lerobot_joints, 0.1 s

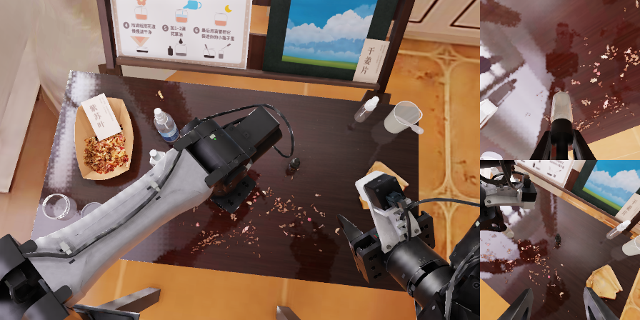R joints -20 59 61 -60 -35 -48, 261 -218 222, 59 41 -69, 59 -80 4, 53. L joints -39 112 94 -71 0 -8, 290 -5 91, 1 1 -100, -52 -85 -1, 22. Camera 179 -53 760, 24 3 -97, 14 -99 0
{"right_j1.pos": -20.4, "right_j2.pos": 59.2, "right_j3.pos": 60.5, "right_j4.pos": -59.8, "right_j5.pos": -35.3, "right_j6.pos": -47.6, "right_grip.pos": 58, "left_j1.pos": -39.3, "left_j2.pos": 112.3, "left_j3.pos": 94.4, "left_j4.pos": -71.4, "left_j5.pos": 0.0, "left_j6.pos": -8.5, "left_grip.pos": 24}

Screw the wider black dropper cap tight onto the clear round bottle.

{"right_j1.pos": -21.8, "right_j2.pos": 60.7, "right_j3.pos": 61.3, "right_j4.pos": -65.7, "right_j5.pos": -34.7, "right_j6.pos": -51.5, "right_grip.pos": 59, "left_j1.pos": -39.6, "left_j2.pos": 114.0, "left_j3.pos": 92.4, "left_j4.pos": -69.1, "left_j5.pos": -0.9, "left_j6.pos": -11.9, "left_grip.pos": 17}
